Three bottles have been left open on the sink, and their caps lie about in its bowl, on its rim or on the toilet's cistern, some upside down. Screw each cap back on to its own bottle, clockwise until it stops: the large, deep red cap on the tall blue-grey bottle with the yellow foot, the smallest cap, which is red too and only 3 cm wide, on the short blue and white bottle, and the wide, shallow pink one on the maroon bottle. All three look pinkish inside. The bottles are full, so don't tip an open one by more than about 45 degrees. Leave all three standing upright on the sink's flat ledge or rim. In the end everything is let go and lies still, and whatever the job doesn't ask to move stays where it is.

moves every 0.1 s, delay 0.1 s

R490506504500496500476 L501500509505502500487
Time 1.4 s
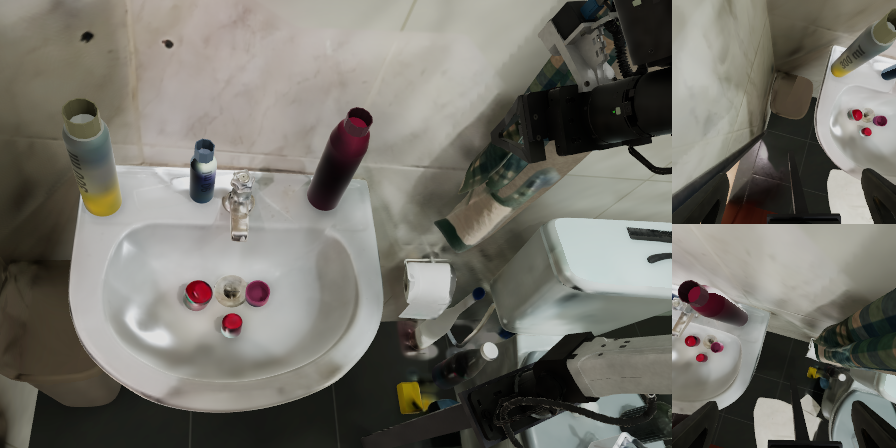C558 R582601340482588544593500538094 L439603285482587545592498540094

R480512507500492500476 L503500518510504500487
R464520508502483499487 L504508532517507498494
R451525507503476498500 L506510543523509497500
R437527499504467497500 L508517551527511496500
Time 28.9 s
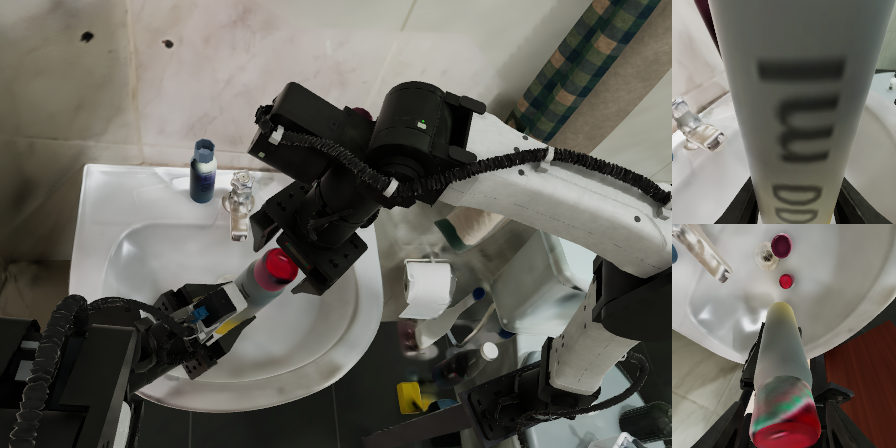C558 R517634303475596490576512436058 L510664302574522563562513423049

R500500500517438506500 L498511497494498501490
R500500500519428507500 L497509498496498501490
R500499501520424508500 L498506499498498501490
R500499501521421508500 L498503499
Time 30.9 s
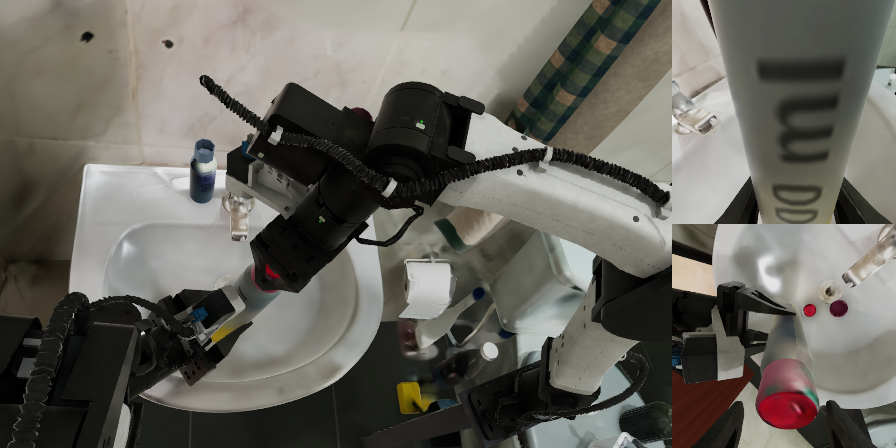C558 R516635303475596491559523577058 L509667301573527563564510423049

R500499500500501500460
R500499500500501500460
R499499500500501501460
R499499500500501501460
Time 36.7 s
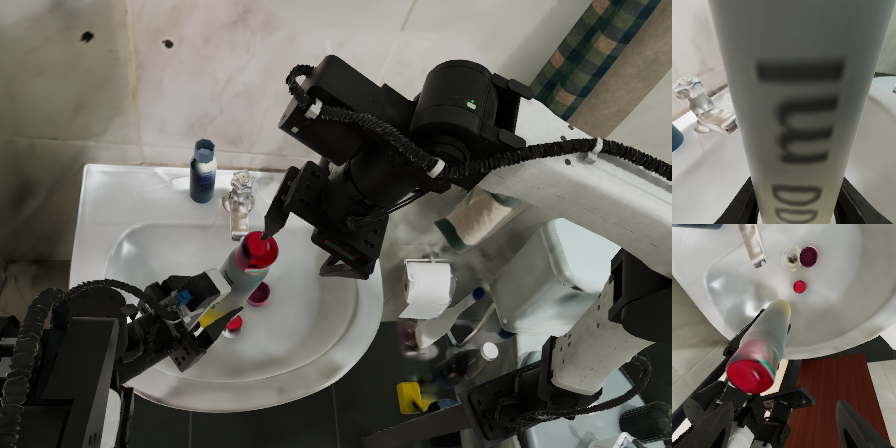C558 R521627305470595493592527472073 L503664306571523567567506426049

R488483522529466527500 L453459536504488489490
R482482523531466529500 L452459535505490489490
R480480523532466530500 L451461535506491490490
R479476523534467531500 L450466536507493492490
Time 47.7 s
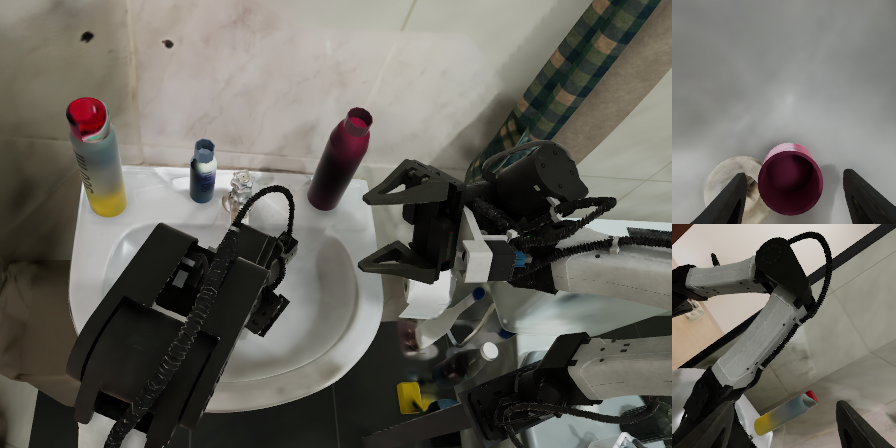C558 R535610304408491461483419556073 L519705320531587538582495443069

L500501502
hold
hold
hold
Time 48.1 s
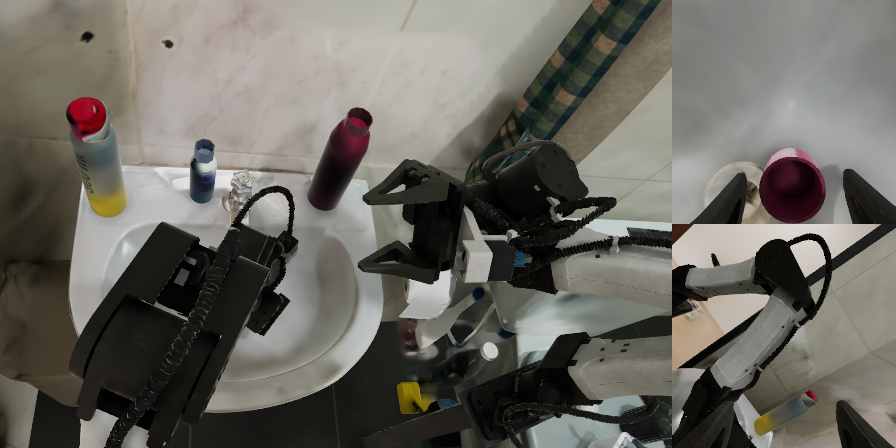C558 R535610304408491461483419556073 L519706321532586539582495443069

L499501499
L499501498
L499501498
L499501498
L499501498
L499501498
L499501498
L499501498
hold
L499501498
L499501498
L499501498
hold
L499501498
L499501498499500500460
L499501498499500500460
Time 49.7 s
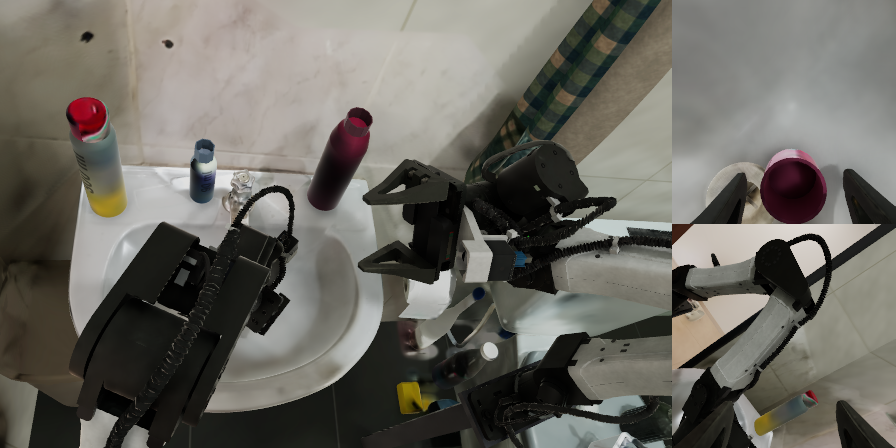C558 R535610304408491461483419556073 L519706321532586539582496443059

L500501498499500500460
L500501499499500500461
L499501499499500500461
L499501499499500500461
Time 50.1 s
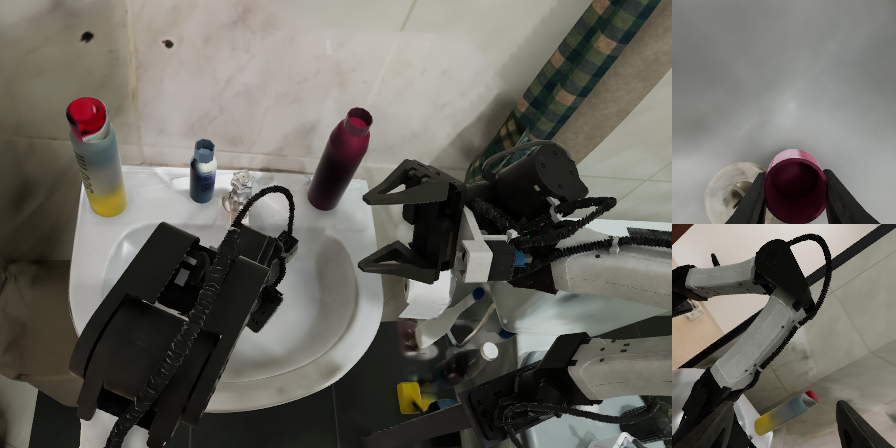C558 R535610304408491461483419556073 L519706321532586539582496443039

L500497495499501499490
L502493491499501498490
L503484490500501496490
L505475489501500494490
L512454489505498486490
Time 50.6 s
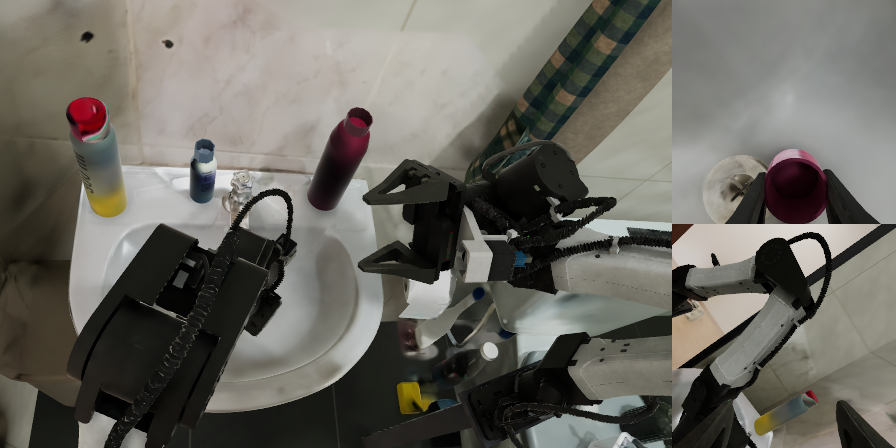C558 R535610304408491461483419556073 L518706319532587538582495443039

L522433493511496478490
L531412493517495469490
L537399495522495462490
L532394496523495458490
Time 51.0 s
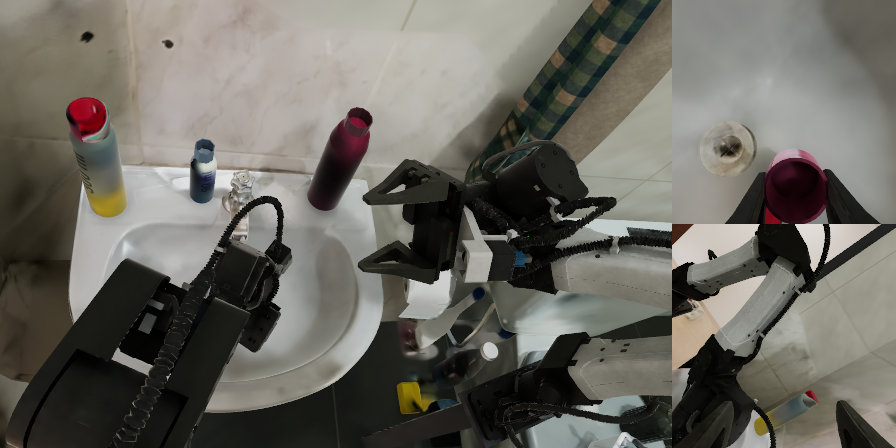C558 R535610304408491461483419556073 L520693311541580544584486448040

L524390498524494456490
L518387498525496455490
L514383496526498455490
L508381495527500456490
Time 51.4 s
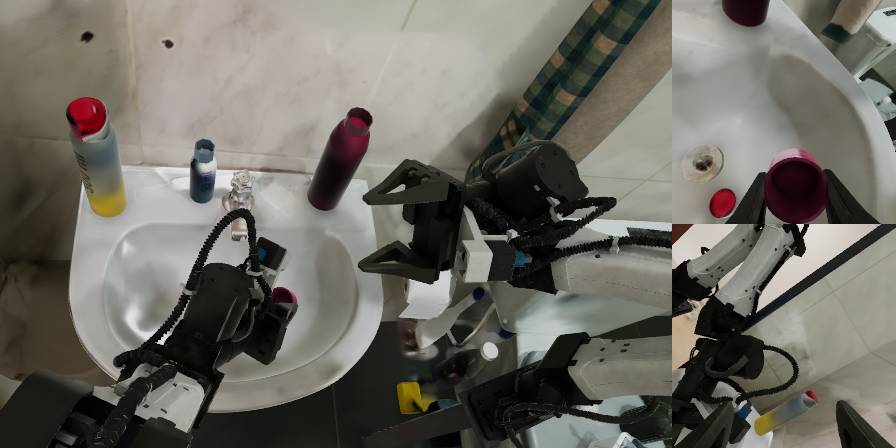C558 R535610304408491461483419556073 L524668306560552560580465451040

L504378492527501456490
L501378487527504457490
L500379482527507458490
L500389481525509463490
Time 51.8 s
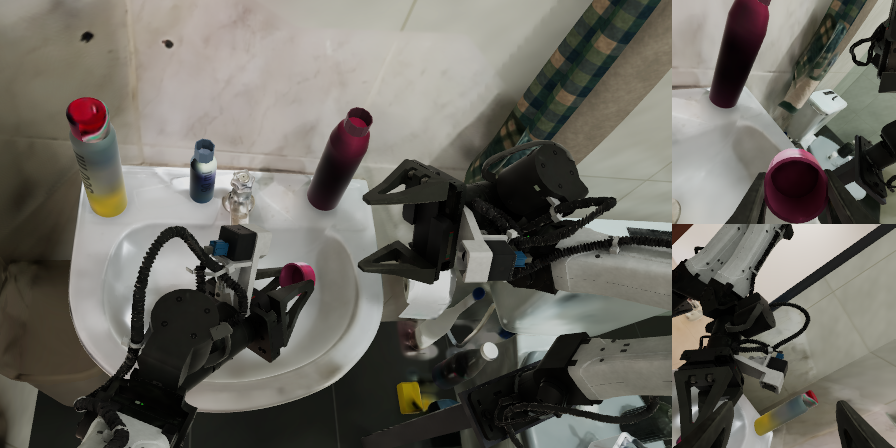C558 R535610304408491461483419556073 L524640304571514569564446446040

L501400480523510468490
L502422483518508477490
L502439487515506483490
L502452490513505489490
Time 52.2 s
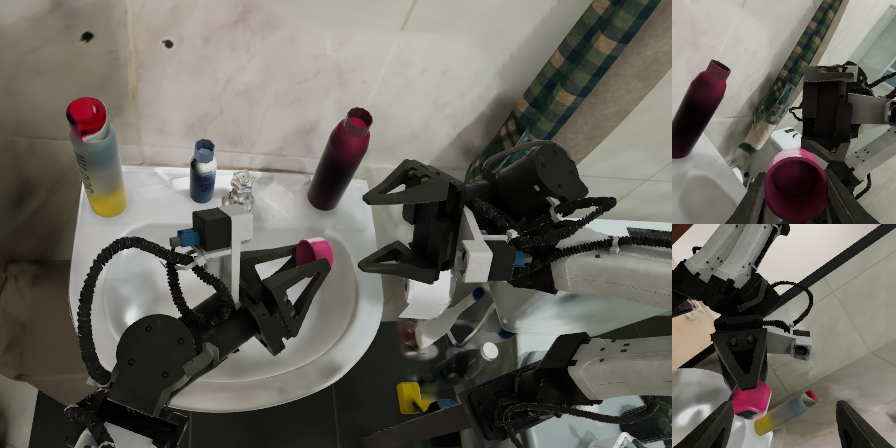C558 R535610304408491461483419556073 L524621302573486567546437437040

L501459492513504492490
L501464493513503495490
L502466493513503496490
L502468493512503496490
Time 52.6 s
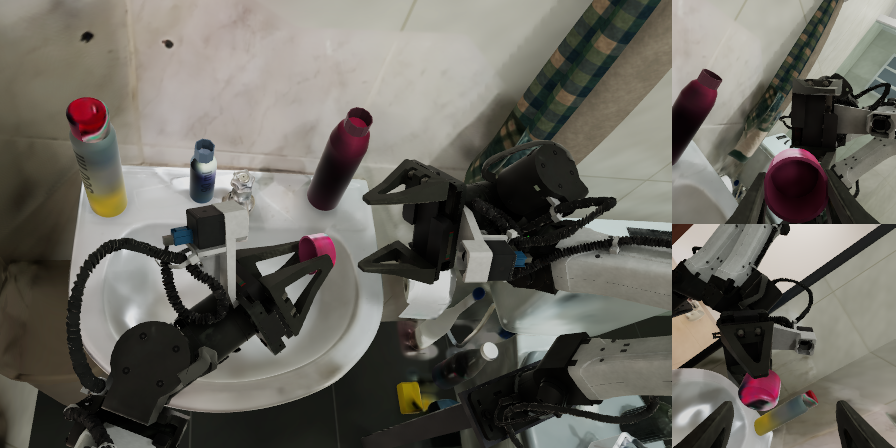C558 R535610304408491461483419556073 L524618301573482566542436436039

L502468494512503496490
L501472494510502497490
L501480494508501498490
L500489496504501499490
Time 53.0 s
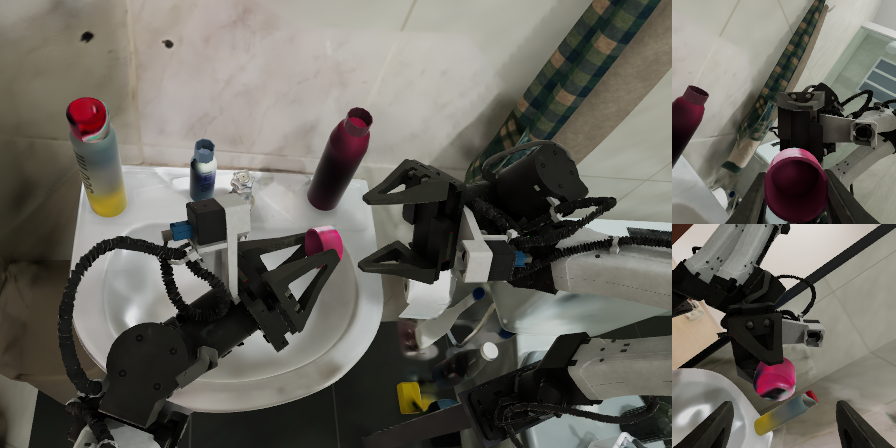C558 R535610304408491461483419556073 L525612300574475563539440430039

L500496499
hold
hold
L500502501
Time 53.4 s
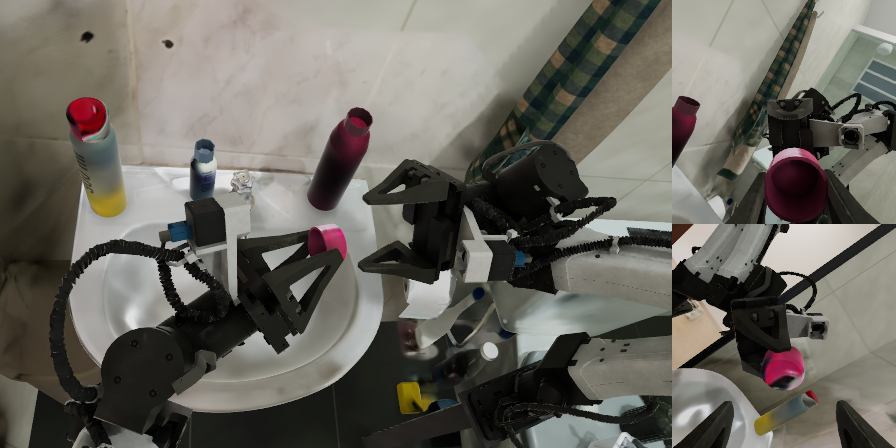C558 R535610304408491461483419556073 L525610299574472561538442428039

L499502501
L499502501
L500502501
L500502500
L500502500
L500502501
L500503501
L500504501
L500503501
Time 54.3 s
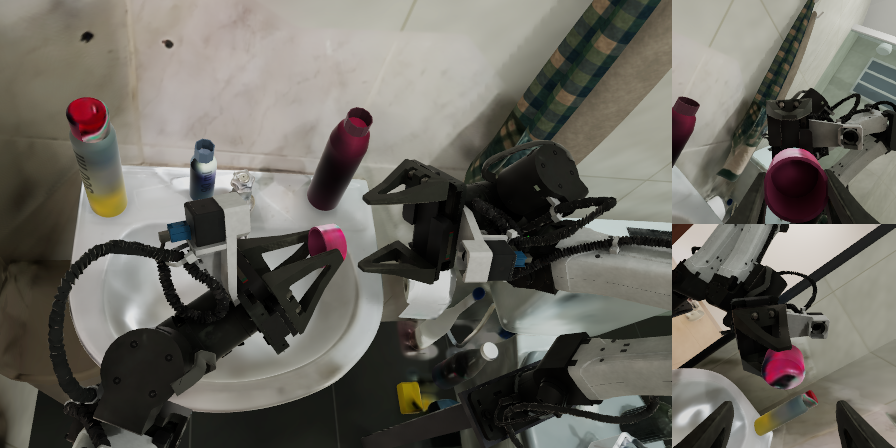C558 R535610304408491461483419556073 L525610299574472561538442428039

L500502501
L500502500
hold
hold
